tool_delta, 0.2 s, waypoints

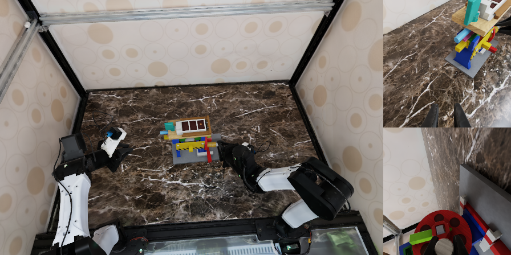R 120 841 455, -41 39 82, -3 90 -44, 15. L -233 726 376, 59 53 61, 72 0 -69, 19. Camera 927, 0 84 54, 100 0 0

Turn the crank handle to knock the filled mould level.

R477491493504489501498 L500500500500501500499
